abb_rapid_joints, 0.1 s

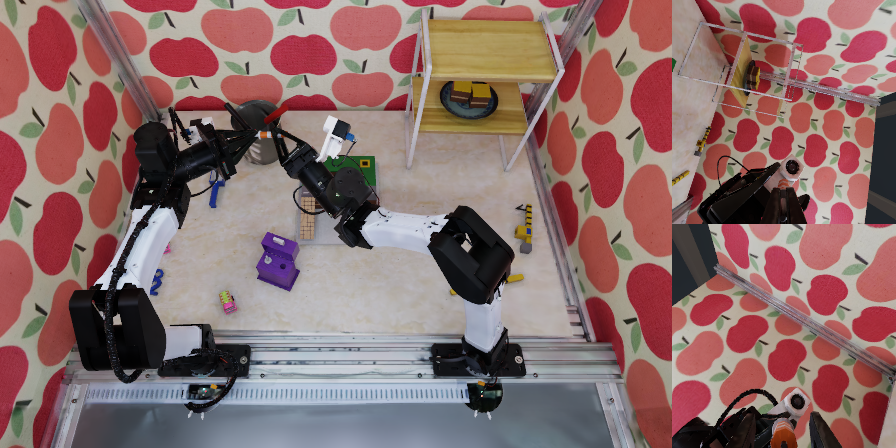R joints 51 109 69 61 8 60, 370 116 347, 69 64 34, 53 -13 -84, 35. L joints 2 75 56 13 56 -99, 374 176 341, 58 -81 -6, 22 9 97, 5. Camera -177 -2 968, 48 1 -87, 0 -100 -1
T_ROB_R: MoveAbsJ [51.3,109.4,69.2,61.0,8.0,60.0], vmax, fine, tool0;
T_ROB_R: g_MoveTo 35.3;
T_ROB_L: MoveAbsJ [2.2,74.5,55.6,13.5,55.8,-98.8], vmax, fine, tool0;
T_ROB_L: g_MoveTo 5.5;

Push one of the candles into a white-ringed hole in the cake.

T_ROB_R: g_MoveTo 31.5;
T_ROB_L: g_MoveTo 0.0;
